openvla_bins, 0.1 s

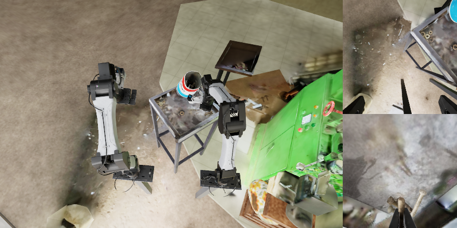R 205 -30 1101, 1 46 89, 34 -84 43, 6. L -218 -74 832, 5 4 100, 100 8 -5, 95. Camera 988, 1 -50 -87

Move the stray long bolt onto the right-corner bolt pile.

133 129 130 126 127 125 6 128 128 128 128 128 128 255
